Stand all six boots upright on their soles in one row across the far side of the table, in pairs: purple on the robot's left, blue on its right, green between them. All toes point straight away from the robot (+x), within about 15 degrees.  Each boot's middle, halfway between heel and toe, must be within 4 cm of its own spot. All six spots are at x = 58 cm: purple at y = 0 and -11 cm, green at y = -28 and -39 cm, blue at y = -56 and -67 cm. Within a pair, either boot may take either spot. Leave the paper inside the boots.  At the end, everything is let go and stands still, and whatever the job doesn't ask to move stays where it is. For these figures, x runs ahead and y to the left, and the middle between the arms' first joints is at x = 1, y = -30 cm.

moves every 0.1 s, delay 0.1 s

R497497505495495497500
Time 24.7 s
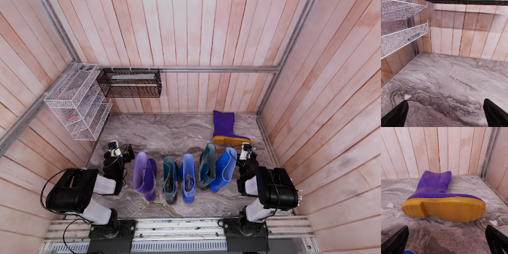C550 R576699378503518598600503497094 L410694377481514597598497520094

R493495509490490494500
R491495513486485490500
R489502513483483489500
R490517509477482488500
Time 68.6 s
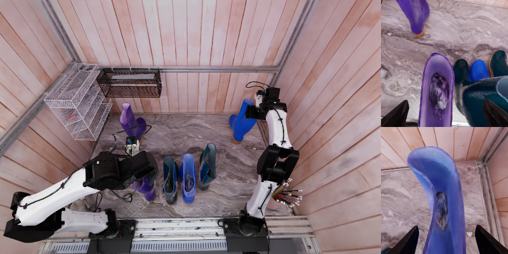C550 R593668414495577563600509497068 L458653328499577564599493510093

R499492502 L493513502498498500500
R499480496 L493520504
R499469490 L496521506498499499500
R500463486 L500520507498500499500
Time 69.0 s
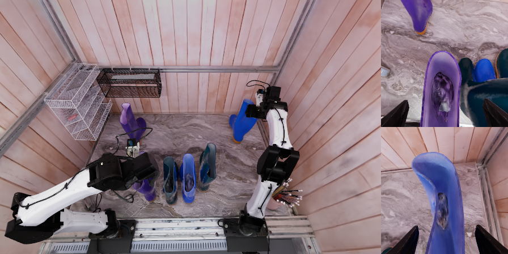C550 R593663414495576565600509497068 L455659329495578563599497512093

R500472486 L503514506
R500485481 L504511505
R499496478496500501500 L503510504
R499496476496500501500 L502510504499501498500
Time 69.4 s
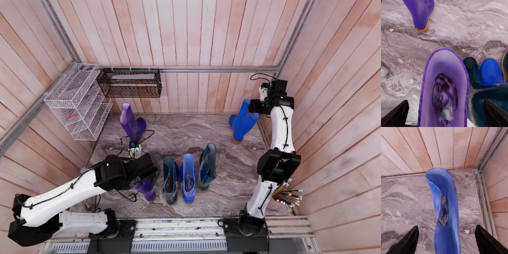C550 R593655411495575566599509497068 L455664331494578562599499512093

R499491477 L502508503
R498485478 L502506503
R498485480 L502506503
R498487482 L501505503
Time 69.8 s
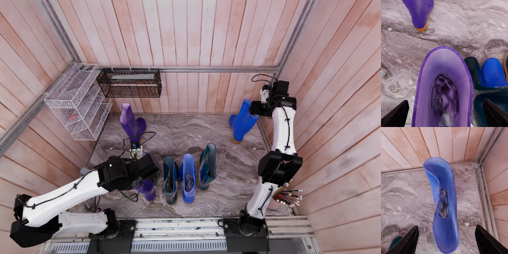C550 R593654407495577564599510496068 L456667331493578562599499512093

R498489483 L501504502499501498500
R499491484 L501504502
R498491485 L501504501
R499491487 L501503501
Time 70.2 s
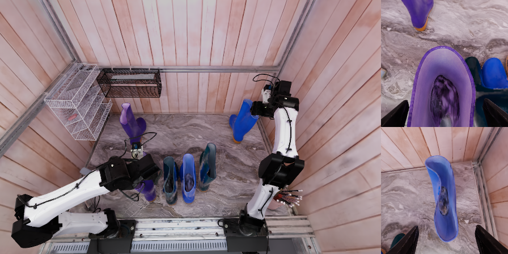C550 R593652404495577564599511495068 L456668332493579562599500512093

R498492489
R498493491
R498493492
R498493492
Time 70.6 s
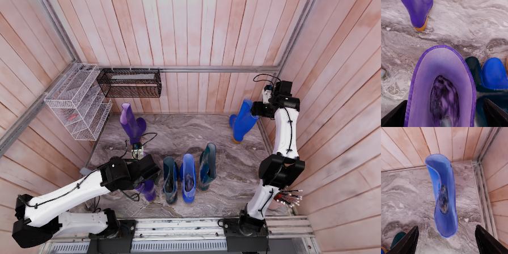C550 R593652404495577564599511495068 L456669332493579562599500511093

R498493492
R499493493
R499495496
hold
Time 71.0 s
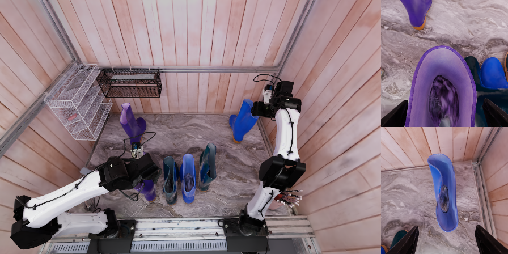C550 R593650402495576565599510497068 L456669332495579561599498511093

R500503500
R500504501
R500502501
hold
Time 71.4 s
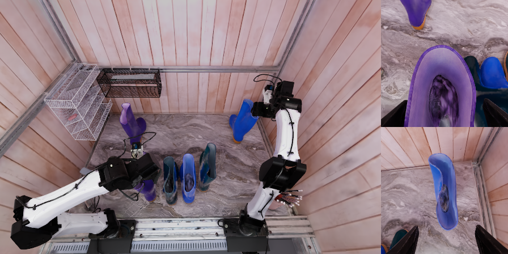C550 R593650401495576564599510497068 L456669332495579561599498511093

hold
R500501501500500500509 L499500500500500500460
R500501501500500500510 L499500500500500500460
R500501501500500500505 L500500500500500500460
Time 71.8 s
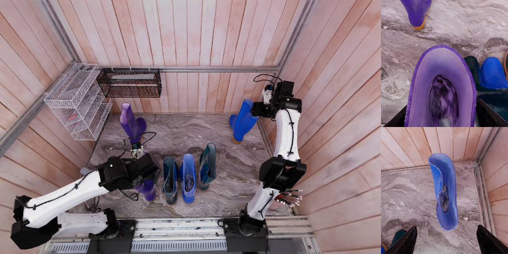C550 R593650401495576564599510497077 L456669332495579561599498511058

L500500500500500500460
L500500500500500500460
L500500500500500500460
L501489506506499498490
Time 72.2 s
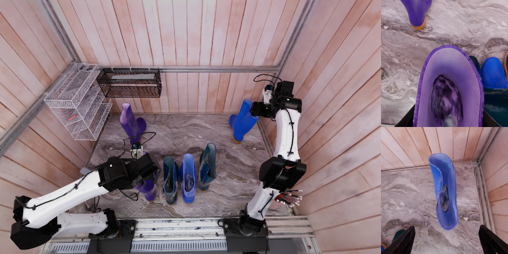C550 R593650401495576564599510497077 L456669332495579561599498511058

L502478512511498496490
R494495494 L502464518511498495490
R487489488 L501451523511499495490
R486487486 L501448524511499495490
R482486480 L501447531511500496490
R479488477500501498500 L501453535510502498490
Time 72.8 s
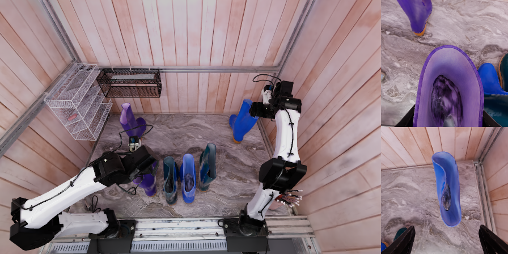C550 R591649400494576564599510498077 L455661336497578563599495512058

R480493475 L499455539508502499490
R480494477500503498500 L500457543509503499490
R482496478500504498500 L502458546510505497490
R483496479500504498500 L503459549511506497490
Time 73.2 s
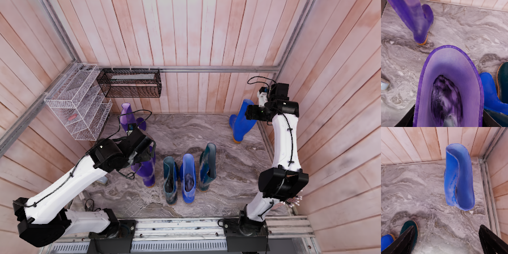C550 R582648391493577563600509499077 L453653347495578562599497512058

R490494487502504498500 L506463539512505496490
R491494488502504499500 L509462543513505495490
R489495487502504499500 L509462547514505494490
R485496484502503498500 L507460556515505494490
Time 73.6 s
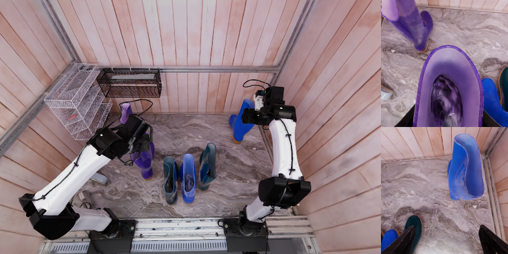C550 R578648386494578563600508498077 L452651356497580560600498508058

R488494487502503498500 L507461548516504494490
R489492487503503498500 L508460548517504495490
R489493486502504498500 L508459550517505494490
R485497483501504498500 L507458558517505494490
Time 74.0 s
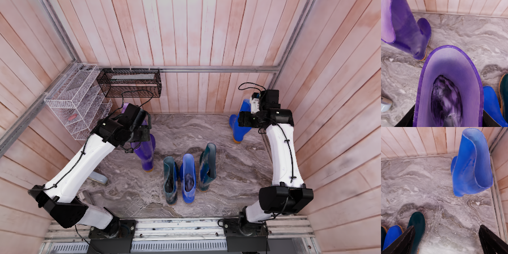C550 R573647382494577563600508499077 L451651366498580560600498506058

R490496487502504499500 L506459550517503494490
R491497485501504499500 L507459551518504495490
R490497484501505498500 L507457551518505495490
R485498482501504498500 L506456558518505494490
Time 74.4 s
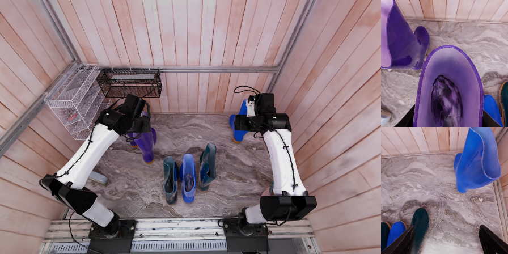C550 R568647377495577563600507499077 L450650378500579561600498503058

R483498479501504498500 L504458563519504495490
R485498478501505498500 L503460563519504495490
R487499479500505498500 L504461559519505496490
R486500477500506498500 L505462559520505495490
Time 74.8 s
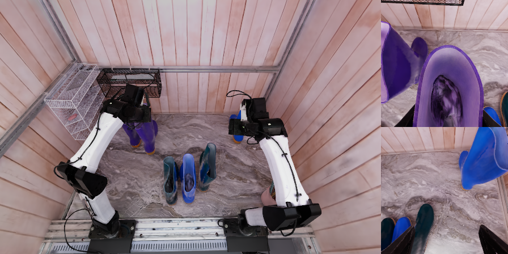C550 R560647371494576564600506501077 L449649392502579562600497501058

R486502476499506498500 L505464558521505496490
R489502478499506498500 L505464551521504495490
R488501476500506497500 L506467552521504495490
R485502474500507497500 L506469554522504495490
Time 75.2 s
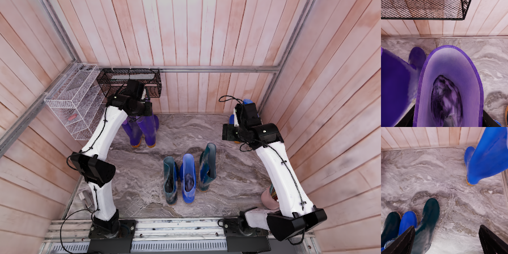C550 R553647365495577564600506502077 L448653404504578563600497498058

R480503470500506497500 L506473551523504495490
R482503469500508497500 L507476547524503495490
R484503470500509497500 L508482538521503496490
R485503470500509496500 L509487532518502496490
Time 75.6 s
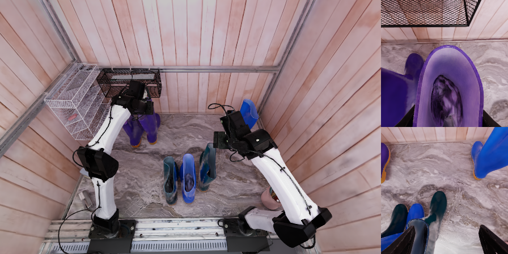C550 R543648355494577563600505504077 L447660413505577564600497496058

R488504472501510496500 L509488529515502496490
R492503476501510496500 L508488528514501496490
R496503482502510496500 L508486528514501497490
R500504488502510496500 L506485522512501497490
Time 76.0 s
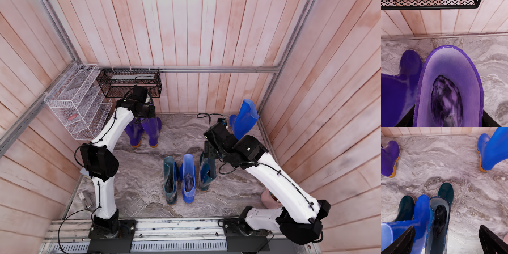C550 R534649345495578562600504503077 L448668414506579561600497495058

R501505493502509496500 L504486518510501498490
R503506496502508496500 L503489514507500498490
R503506497502506496500 L503492512506500499490
R503506497502505495500 L502494510505500499490
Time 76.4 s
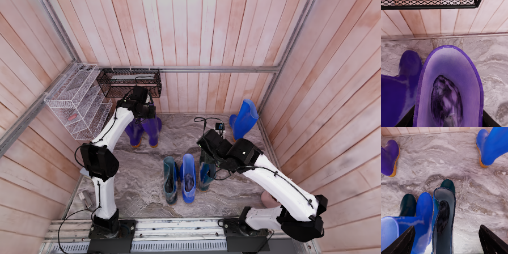C550 R532651342497578562600505500077 L448669415506579561600497495058

R503504498502505495500 L502496507503500499490
R503504498502504495500 L501498505502500500490
R503504499502504495500 L501500503501500500490
R503504499502504495500 L500501502500500500490
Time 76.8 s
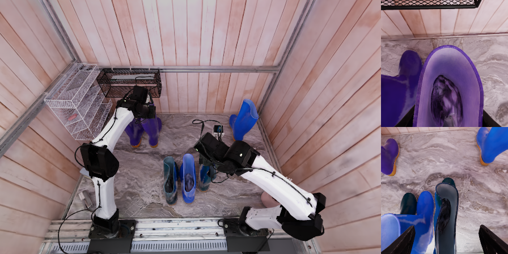C550 R530652340497578562600505499077 L448669415506579561600497495058

R504503500502504495500 L500501502
R506502502502504495500 L500501502
R507502502502504495500 L500501502
R507502503502503495500 L500501502
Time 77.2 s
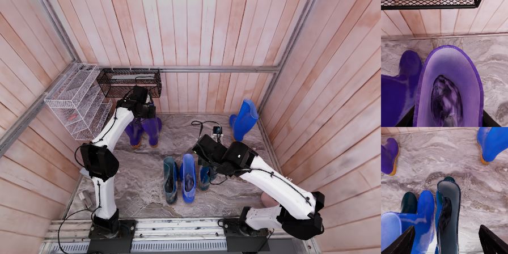C550 R530652339498578562600505498077 L448669415506579561600497495058

R507501503502503495500 L500501502
R505501502502502495500 L500501502
R504500501501502497500 L500501502
R502500501 L500501502
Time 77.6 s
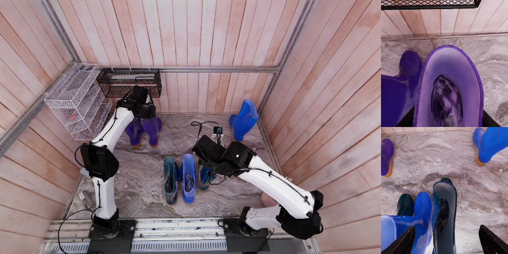C550 R531653340502577563600501496077 L448669415506579561600497495058

L500501502
L500501502
L501501502
L500501502
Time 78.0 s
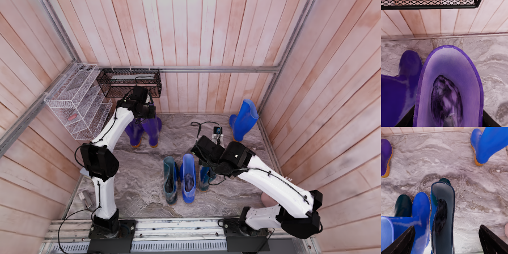C550 R531653340503577564600500495077 L448669415506579561600497495058

L500501502
L500501502500500500535
L500500502500500500535
L500500502500500500530
L501500499
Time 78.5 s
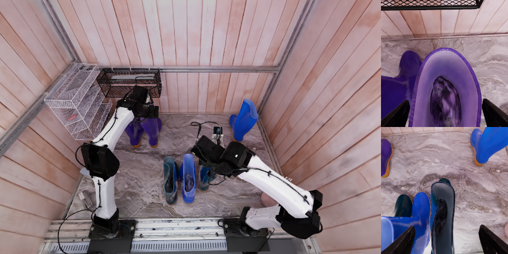C550 R531653340503577564600500495077 L448669416505579561600497495091

hold
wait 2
R499509503 L501485494
R499519506 L500472490
R499526508 L500461487
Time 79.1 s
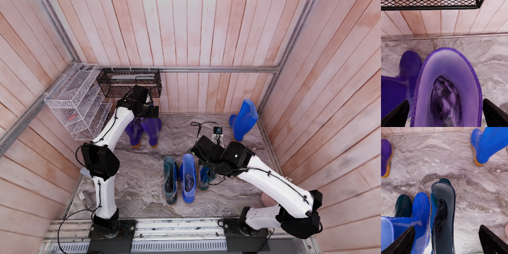C550 R531654340504577563600500495077 L448668415505579561600497495091

R499520507501498501500 L500467488
R496513506502497503500 L500482482
R496509506502497504500 L501497478495500501500
R496510505501497504500 L501500477495500501500
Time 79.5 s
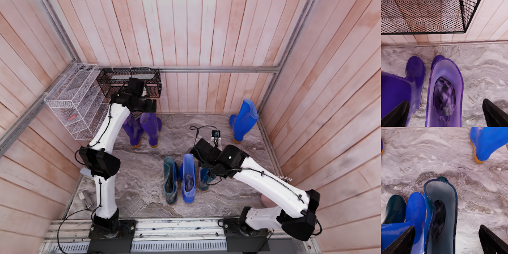C550 R532662343506577563600497494077 L447657413506578563600497495091

R497510504501497503500 L500493478
R497508503501497503500 L500481479
R497506502501498503500 L501475481503500499500
R497504502501498503500 L502476482503500499500
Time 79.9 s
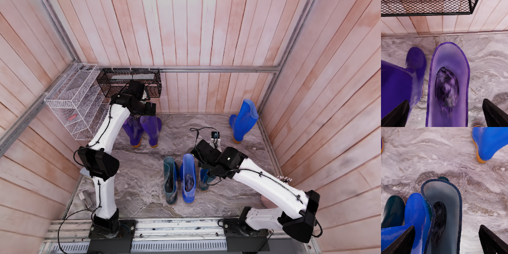C550 R532666344505577563600498495077 L446658409505580559600498495091

R498505502501498503500 L503481483
R499506501500498502500 L503483484
R499505501 L503484484
R498502500501498502500 L502485486
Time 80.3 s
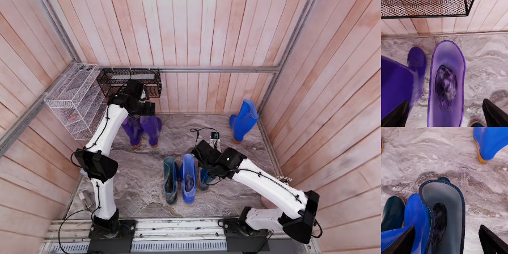C550 R532667345505577563600498495077 L446656407505580559600498494091

R498501500501498502500 L502486488
L502488490
L502489491
L502488491
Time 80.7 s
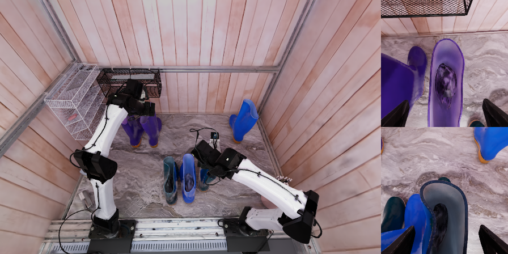C550 R531668345504577563600499495077 L446655406505580559600498494091

L502487491503499499500
L502488492
L501492495
L500496501
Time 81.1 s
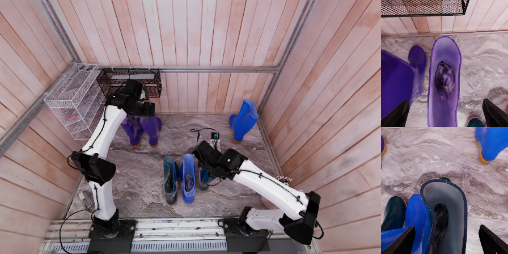C550 R531668345502577564600500496077 L447652403505579561600497495091

L500502503
L500503504
L500503504
L500503503
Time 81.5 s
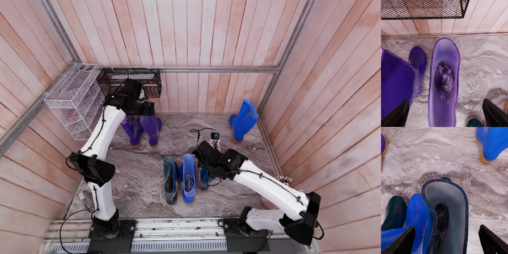C550 R531668345502577564600500497077 L447651403505579561600497495091

L500503503
L500504502
L500504502
L500504501
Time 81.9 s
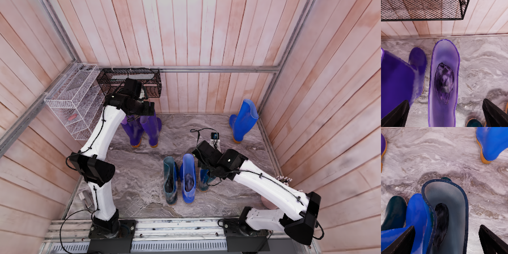C550 R531668345502577564600500497077 L447651403505578562600497495091

L500504501
L501504501
R501500500500500500460 L501504501499500500474
R501501500500500500460 L500503501499500500474
R500500500500500500460 L500502501499500500485
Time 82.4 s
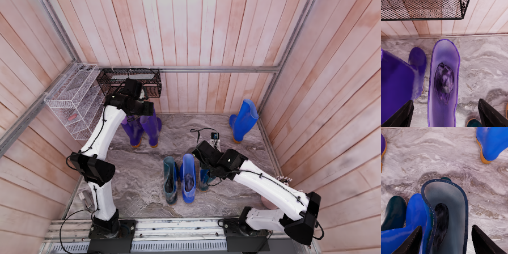C550 R531668345502577564600500497051 L447652403505578562600497495073

R501500499500500500460
R501500499500500499460
R500500499500500499460 L500497499
R498487506506502503490 L500496498
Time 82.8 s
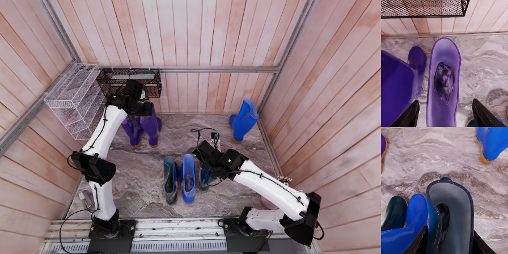C550 R531668345502577564600501497044 L447653404505579561600497495066

R496473513512503507490 L500496498
R497471514513504508490 L500496498
R497458520512503507490 L505490488
R497445525512502507490 L510485478
R496441526512502507490 L510484475
R493441534513500507490 L511483469502499498500
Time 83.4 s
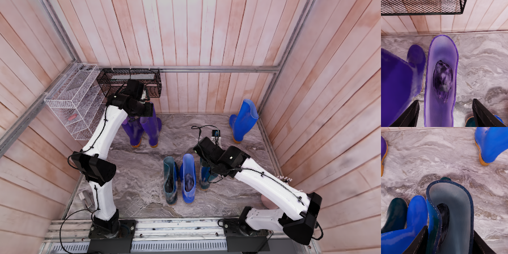C550 R532663347502576565600501496044 L449653402505580560600497495066

R492448538511499506490 L509484465502498498500
R493451542510498504490 L508489464502498498500
R490453546510498504490 L510491467502498498500
R487453548511496505490 L510495469502498499500
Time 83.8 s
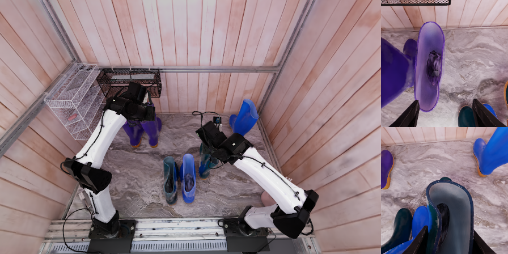C550 R532653358502575566600501496044 L454649390507580559600496494066

R485454550512496507490 L510495471502497499500
R486459540512496507490 L506495480503497499500
R485461541513497507490 L506494480503497498500
R482461545514496508490 L506495477503497498500
